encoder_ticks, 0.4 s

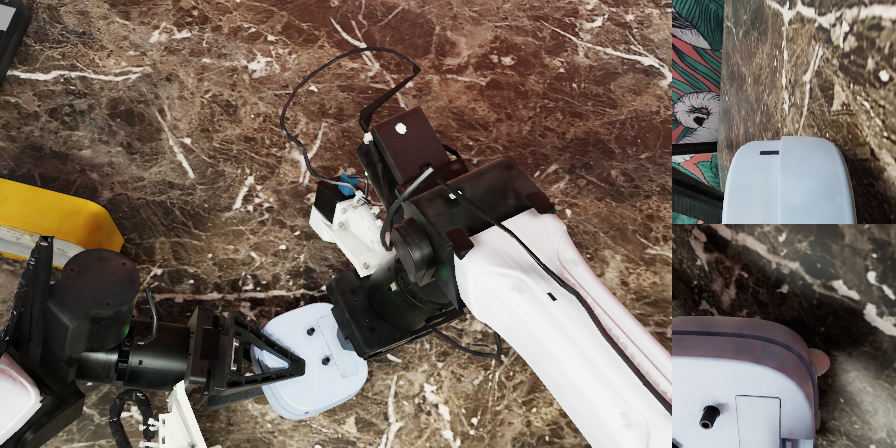R joints 40 117 87 -60 -26 0, 245 2 62, -28 34 -90, 58 -69 -44, 13. L joints -28 103 11 62 48 104, 200 55 44, 16 -93 -32, -22 28 -93, 38. Camera 124 -13 754, 30 8 -95, 25 -97 0
2498,3382,3043,1366,1754,2052,13,1730,3217,2178,2754,2593,3231,38

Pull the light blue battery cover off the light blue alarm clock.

2497,3381,3034,1374,1748,2048,12,1729,3214,2175,2729,2586,3227,22
